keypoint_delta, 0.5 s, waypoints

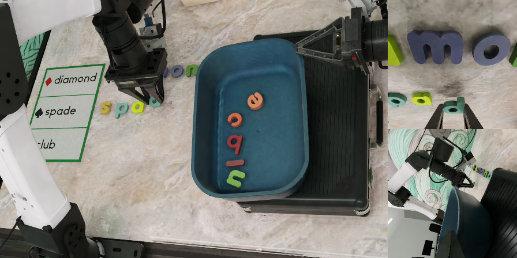R -74 647 462, -99 4 17, 8 97 23, 0. L -368 752 499, -3 97 -25, 99 0 -14, 24. Camera 779, -32 83 46, 93 36 0

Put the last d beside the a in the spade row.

R500500500500500500500500500 L497501502494501502503500502
